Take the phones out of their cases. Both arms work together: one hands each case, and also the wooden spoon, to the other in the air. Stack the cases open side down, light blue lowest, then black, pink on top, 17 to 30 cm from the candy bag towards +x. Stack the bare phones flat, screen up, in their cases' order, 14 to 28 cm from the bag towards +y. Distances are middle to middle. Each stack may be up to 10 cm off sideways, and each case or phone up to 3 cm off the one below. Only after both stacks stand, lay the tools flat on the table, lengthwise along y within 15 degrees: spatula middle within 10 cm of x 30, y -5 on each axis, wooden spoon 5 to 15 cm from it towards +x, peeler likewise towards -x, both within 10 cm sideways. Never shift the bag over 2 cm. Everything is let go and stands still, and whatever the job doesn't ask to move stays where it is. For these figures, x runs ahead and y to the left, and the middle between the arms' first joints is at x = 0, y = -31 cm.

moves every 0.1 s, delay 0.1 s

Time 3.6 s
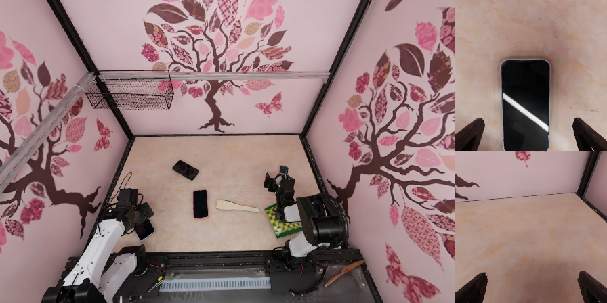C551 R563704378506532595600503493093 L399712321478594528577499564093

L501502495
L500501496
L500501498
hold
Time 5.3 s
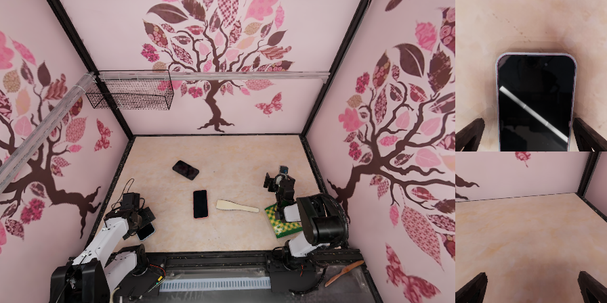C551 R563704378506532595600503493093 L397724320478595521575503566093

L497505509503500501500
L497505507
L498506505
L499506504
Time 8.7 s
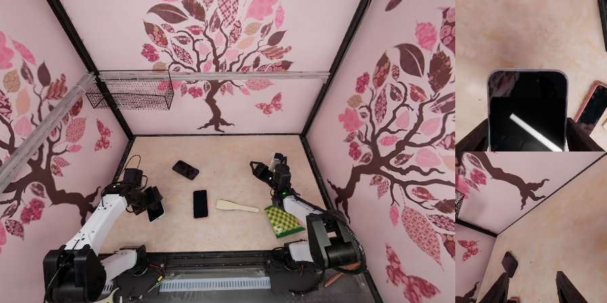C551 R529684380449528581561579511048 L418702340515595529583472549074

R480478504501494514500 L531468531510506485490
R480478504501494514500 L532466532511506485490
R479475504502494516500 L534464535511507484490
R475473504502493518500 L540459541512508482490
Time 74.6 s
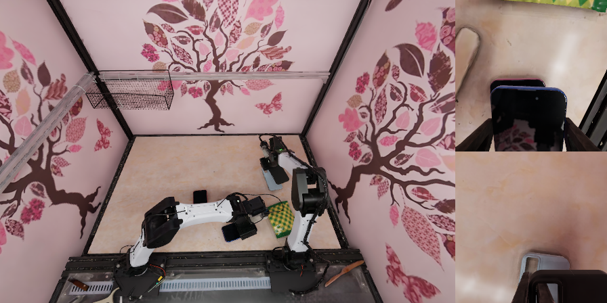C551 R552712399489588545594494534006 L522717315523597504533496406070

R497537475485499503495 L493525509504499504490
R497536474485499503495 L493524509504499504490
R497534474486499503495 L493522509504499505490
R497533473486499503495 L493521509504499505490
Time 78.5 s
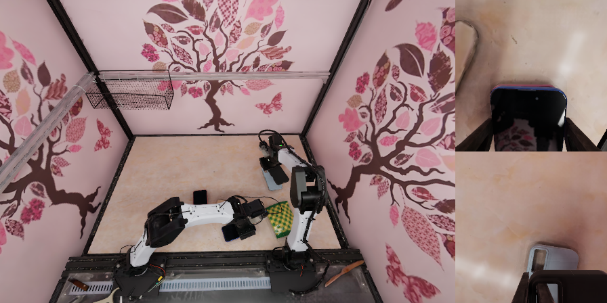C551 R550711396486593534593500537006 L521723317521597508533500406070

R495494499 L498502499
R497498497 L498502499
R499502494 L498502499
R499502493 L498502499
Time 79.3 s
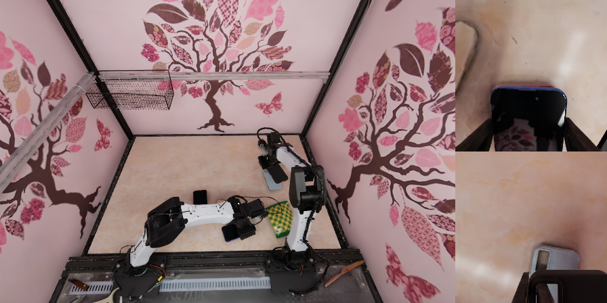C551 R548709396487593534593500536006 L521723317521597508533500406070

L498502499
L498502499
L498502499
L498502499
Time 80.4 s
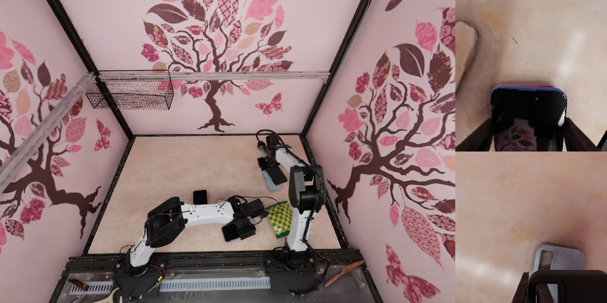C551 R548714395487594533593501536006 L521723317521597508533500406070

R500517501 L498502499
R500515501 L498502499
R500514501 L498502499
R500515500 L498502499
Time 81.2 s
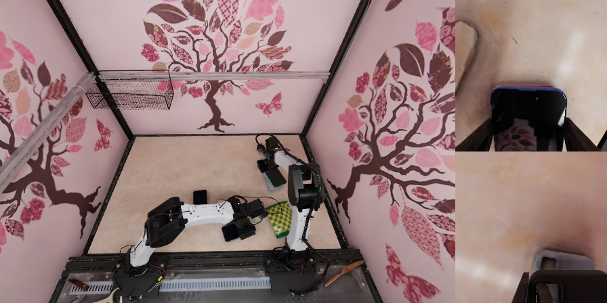C551 R548718396487593533593500536006 L521723317521597508533500406070

R500513499 L498502499
R500512499 L498502499
R500511499 L498502499
R500510499 L498502499
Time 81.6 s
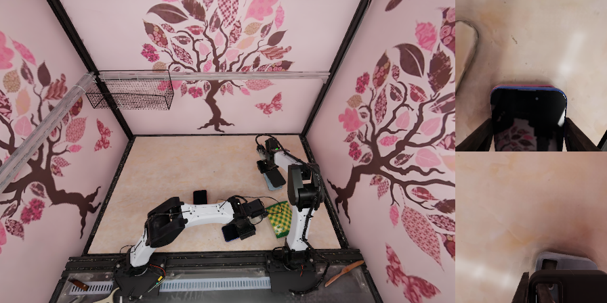C551 R548719396487593534593500536006 L521723317521597508533500406070

R500510498 L498502499
R500509498 L498502499
R500509498 L498502499
R500508498 L498502499
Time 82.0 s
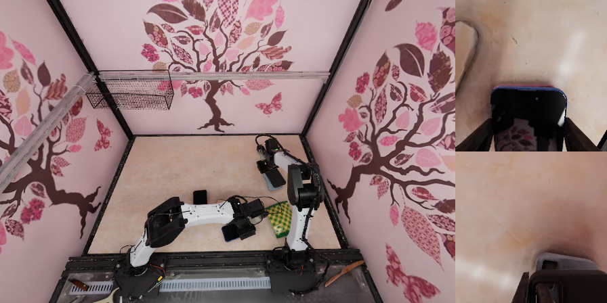C551 R548720396487593534593500536006 L521723317521597508533500406070

R500505499 L498502499
L498502499
L498502499
L498502499
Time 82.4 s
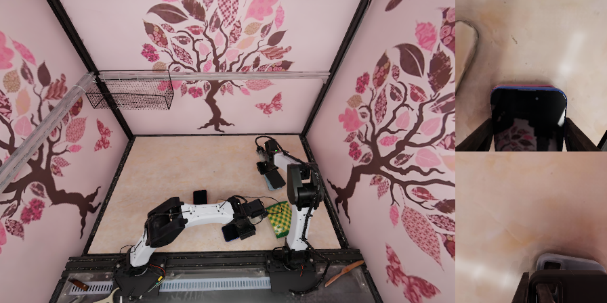C551 R548721396487593533593500536006 L521723317521597508533500406070

L498502499
L498502499
R500499500500499500514 L498502499500500501519
R500499500500499500511 L498502499500500501519
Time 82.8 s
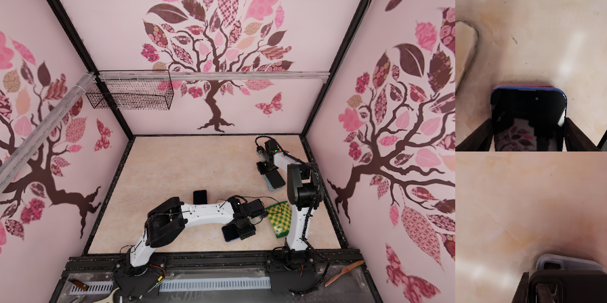C551 R548721396487593533593500536007 L521723317521598508533500406073

R500498500500500500511 L502496500500500500515
R500498500 L509487502501500496500
R501490501502500500500 L513476502502500494500
R502482501504500501500 L516467503502500493500
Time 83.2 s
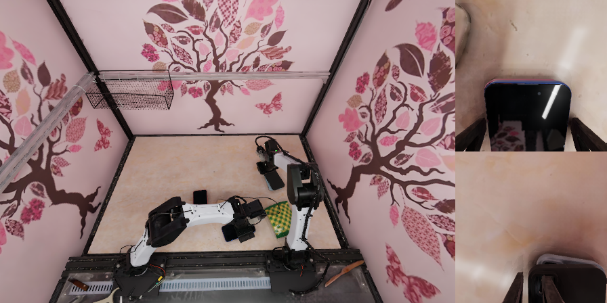C551 R548721396487593533593500536018 L519725317518598506534500406088

R503475499503500501500 L509454506503496493505
R504469496503500501500 L506442510504493492505
R503469496503499501500 L508442510504492490500
R503468491501499500508 L501439514506486488500
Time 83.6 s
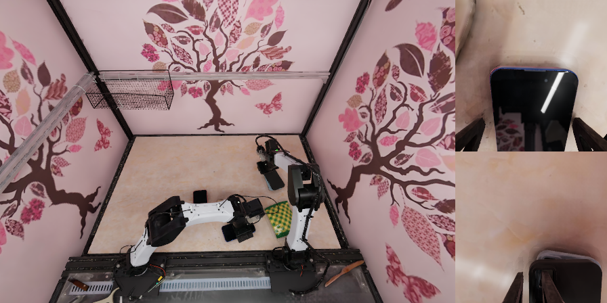C551 R548718395487593534593500536018 L514723317511599505538500407092

R503469486499499500508 L495440517507481487500
R503475488 L487447520508476487500
R503478493 L480458521508474489500
R502483497 L478467521508472490500
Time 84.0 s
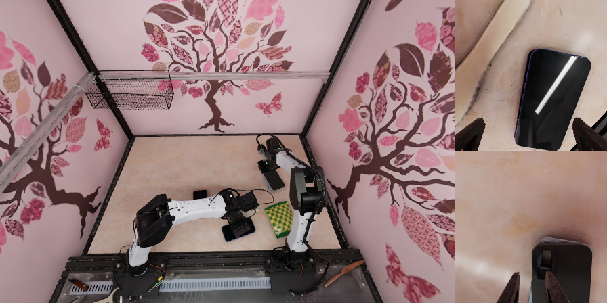C551 R549714392487594532593500536025 L507714322512599511555502417092

R502485499 L479470521508472490500
R502484501 L481470522509472489500
R502484501 L483468523510472487500
R502485502 L484468524510472487500
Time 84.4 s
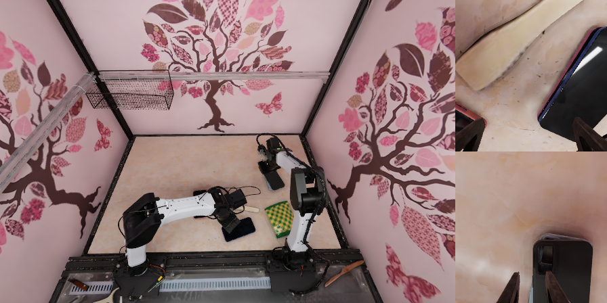C551 R549713390487594531593500537025 L492714326505599516578507437092

R501487503 L484468525510471487500
R501492503 L483470525511471488500
R501498502 L482471525511471489500
L481472524511472489500
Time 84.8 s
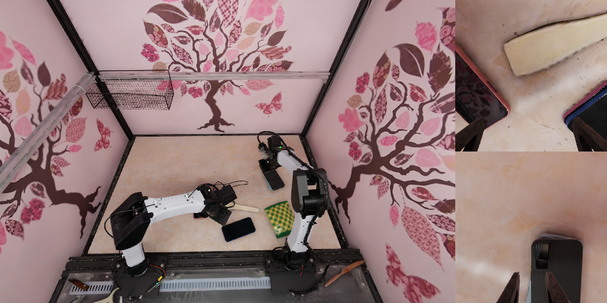C551 R549710391487593534593500537025 L483713330500598521591508459092

R500502500 L480472525511472490500
R499502500 L479473525511472490500
R499502500 L479474525511472490500
R499502500 L488475519510480491500
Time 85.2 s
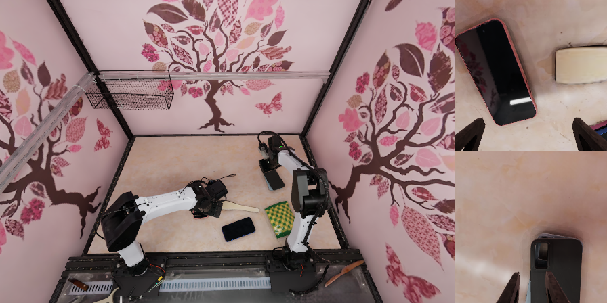C551 R549710391487593534593500537025 L473712336495597524599508486092

R499502500 L491478518510483492500
L493481518510485492500
L491483518510485493500
L495481518510487492500
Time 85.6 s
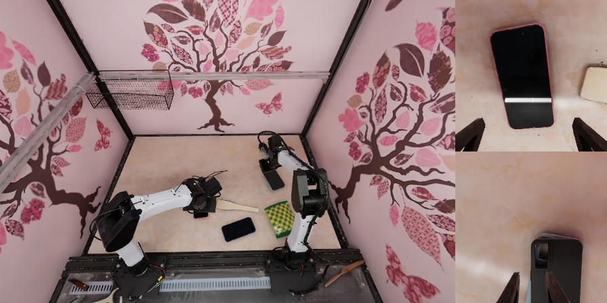C551 R549710391487593534593500537025 L466714338490597524600509502092

L503482517510491492500
L508483517510495492500
L509485516510497492500
L509487516510497493500
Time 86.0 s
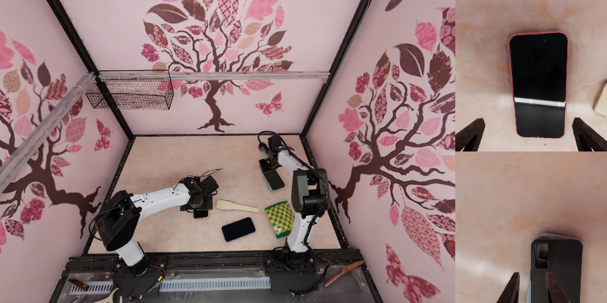C551 R549710391487593534593500537025 L463715340489596525599509510092

L509488515510497493500
L510489516509498493500
L509489516509498493500
L510488515508499494500
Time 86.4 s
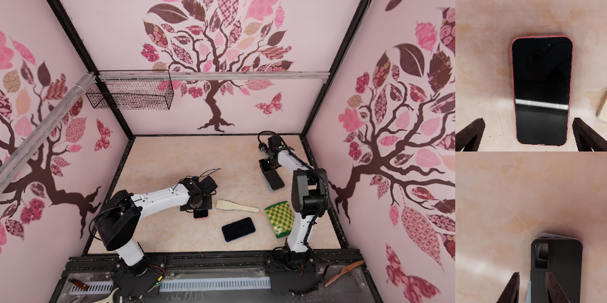C551 R549710391487593534593500537025 L462716341490596526599508512092

L511487513508499494500
L512485511508500494500
L512485511508500495500
L511485510507500495500
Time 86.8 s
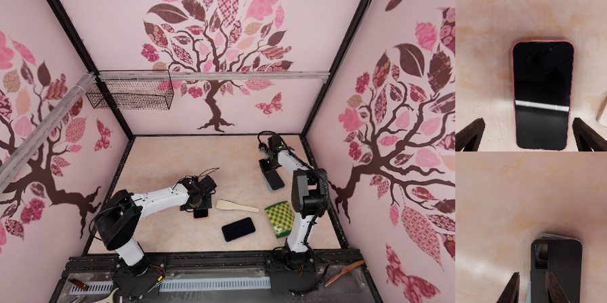C551 R549710391487593534593500537025 L462716342490596526599507512092

L511485511507500495500
L511485510507500495500
L510486508506500495500
L508487507505500496500
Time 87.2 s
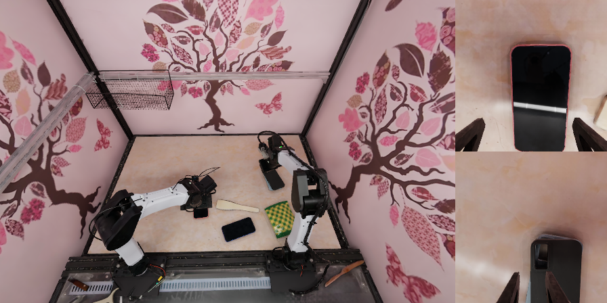C551 R549710392487593534593500537025 L463716343491595529599505513092

L507488505504500497500
L505492503502500498500
L503497501
hold
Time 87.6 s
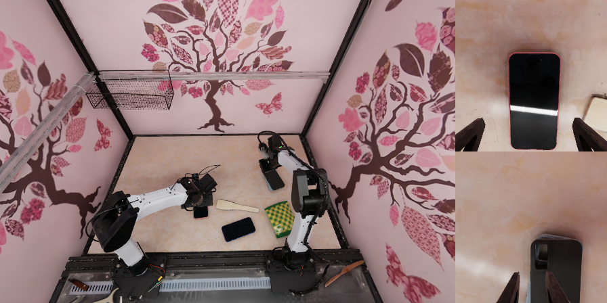C551 R549710391487593534593500537025 L464713345493594532599503514092

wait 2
L501507501
L502513503
L503519505
L502525505
L500530504498499502500
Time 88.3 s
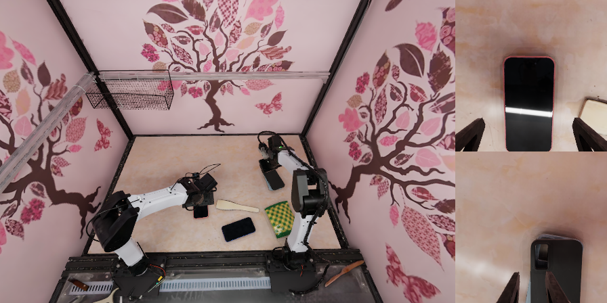C551 R549710391487593534593500537025 L466714347495594534599500514092

L497531503497500502500
L495526500497500503500
L493525499497500503500
L492524499497500503500
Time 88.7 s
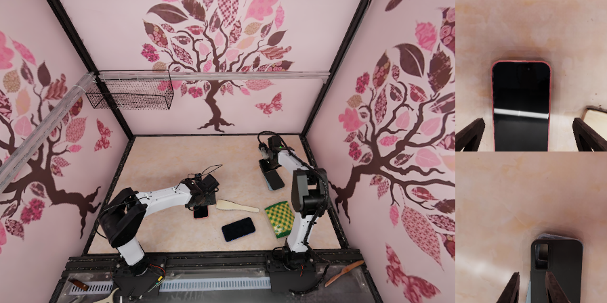C551 R549710391487593534593500537025 L468718348496594535599499514092

L491524498497500503500
L490525498496500504500
L490525498496500504500
L490524498496500504500
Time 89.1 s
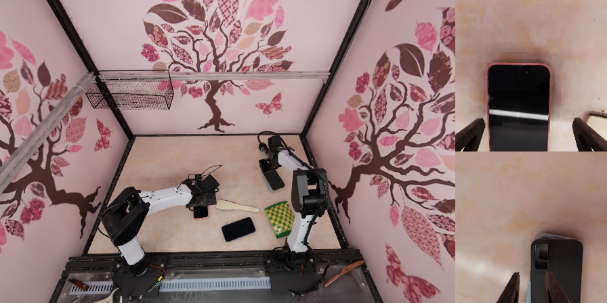C551 R549710391487593533593500537025 L468720349496593535599499514092

L490523496496500504500
L490523495496501504500
L490521495496501504500
L489520494496501504500
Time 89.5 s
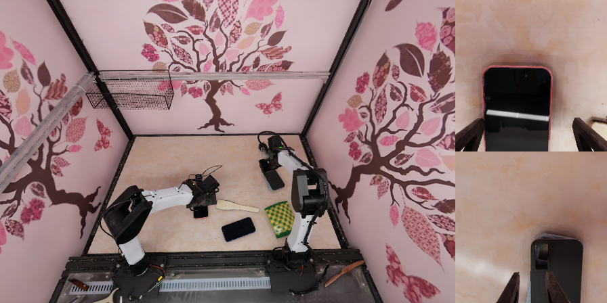C551 R549710391487593533593500537025 L468722350496593536599499515092

L490518494496501504500
L490518494496501504500
L490518494496501504500
L490518494496501504500
L490518494496501504500
L490517494496501504500
L495508497498500502500
L499499499500500501500
L500496500
L501492501501500500500
L502484503501500499500
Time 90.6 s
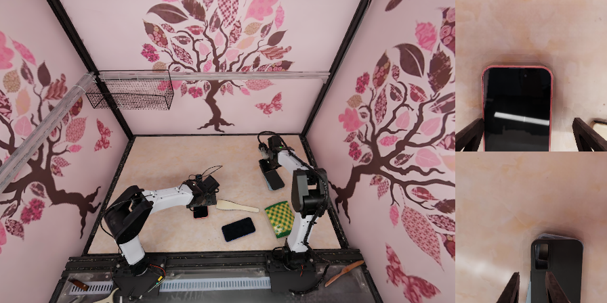C551 R549710391487593533593500537025 L468722350496593536599499515092

L504475505502500498500
L503471504500500500500
L502471501497501502500
L496480494496501504500
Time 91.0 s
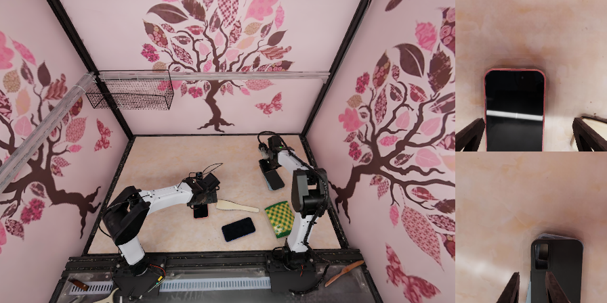C551 R549710391487593533593500537025 L470716352497593536599498515092

L492489488495501504500
L489496484495501504500
L490496485496500503500
L493496489
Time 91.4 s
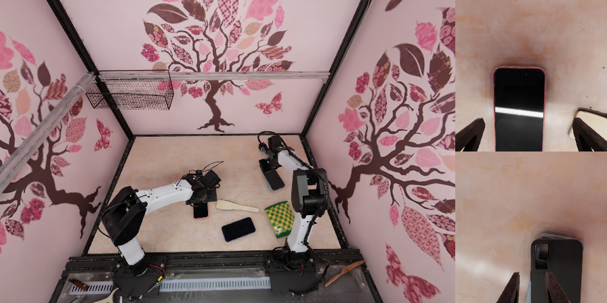C551 R549710391487593533593500537025 L468713350494594534599501515092

L493498488
L492500487
L491502485
L493502487
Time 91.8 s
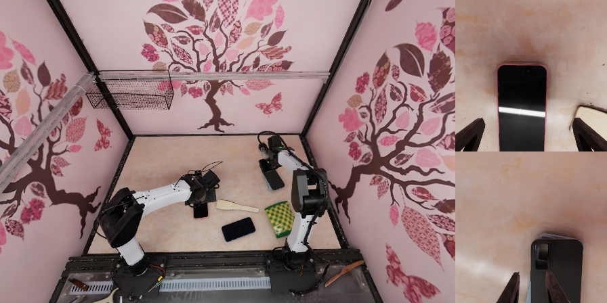C551 R549710391487593533593500537025 L467713348494594534599501514092

L495501490
L496501492
L496501493
L496501493
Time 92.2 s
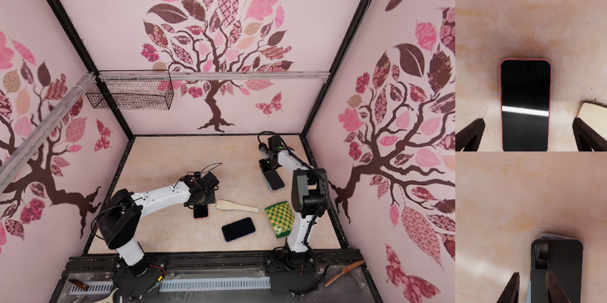C551 R549710391487593533593500537025 L467713347494594533599502514092

L496501493
L497500495
L498500497
L499501498
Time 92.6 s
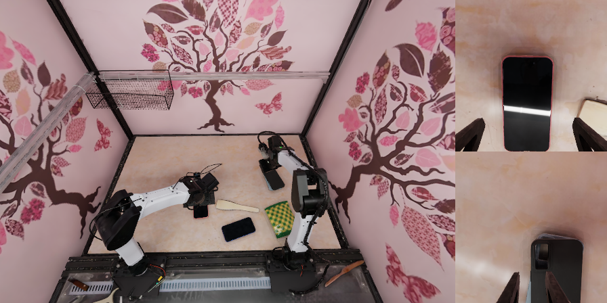C551 R549710391487593533593500537025 L466713346494594533599502514092

L499501498
hold
hold
hold
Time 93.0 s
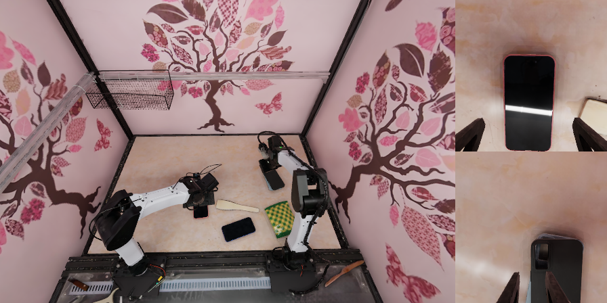C551 R549710391487593533593500537025 L466713345493594532599502515092

hold
L500507502
L499514503
L498519504
L499521506
L500522508501501500500
L500523510
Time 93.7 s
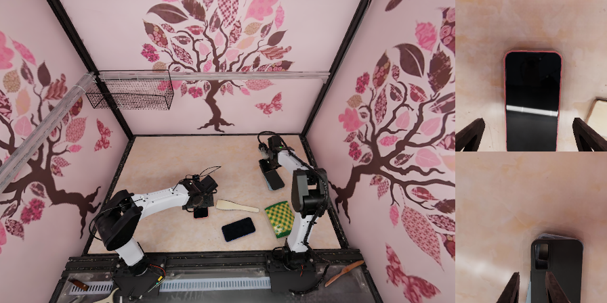C551 R549710391487593533593500537025 L465717345493594532599502515092

L500519509
L500517509
L500516509
L499516508
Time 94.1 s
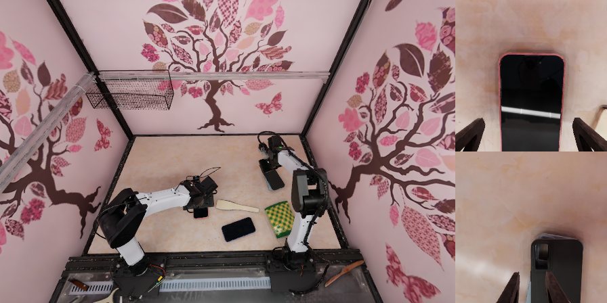C551 R549710391487593533593500537025 L465720346494594533599501515092

L498517507
L499517506
L499516506
L498516505
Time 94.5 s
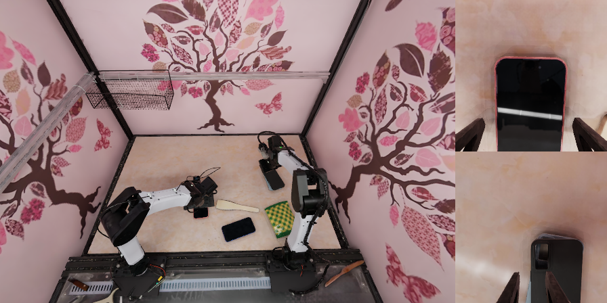C551 R549710391487593533593500537025 L465723347494594533599501515092

L498516504
L498514504
L498512503
L499510503
